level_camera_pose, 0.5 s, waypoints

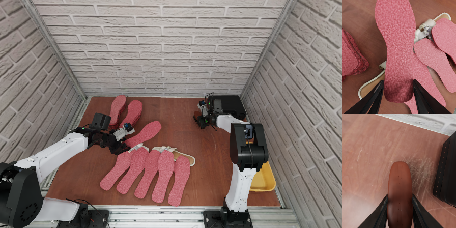R 197 752 562, -23 79 57, 93 0 37, 43. L -223 693 362, 46 84 29, 55 -2 -83, 56. Camera 802, 1 78 63, 100 -1 0
R549688391477579557593500537043 L444673341546584529555498417056

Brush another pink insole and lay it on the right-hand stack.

R549688391477579557593500537028 L459674357548584526545502411045
